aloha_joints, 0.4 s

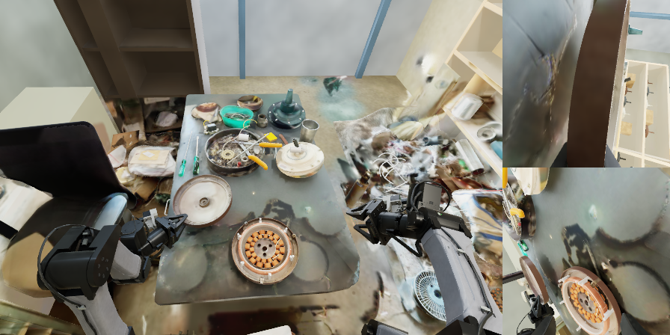R joints -21 72 60 -53 -37 37, 299 -310 186, 53 46 -72, -55 -46 -70, 51. L joints 2 112 25 69 40 -83, 388 220 57, 74 -62 -25, 24 -10 97, 19. Camera -43 16 825, 65 -4 -76, -4 -100 2
[0.040, 1.951, 0.444, 1.204, 0.704, -1.448, 0.21, -0.365, 1.260, 1.050, -0.922, -0.652, 0.652, 0.56]

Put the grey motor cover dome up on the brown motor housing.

[0.059, 1.893, 0.432, 1.243, 0.743, -1.438, 0.00, -0.365, 1.260, 1.050, -0.922, -0.652, 0.652, 0.56]
